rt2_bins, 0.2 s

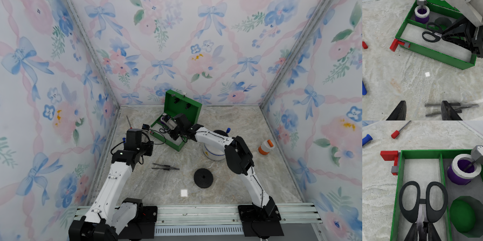R 442 157 100, 42 61 -67, 82 -57 0, 14. L 301 257 193, 65 -16 -74, -22 -97 1, 44. Camera -94 95 902, 61 -2 -79, -1 -100 1

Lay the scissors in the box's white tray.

0 130 130 120 128 128 131 255 154 148 122 126 123 156 148
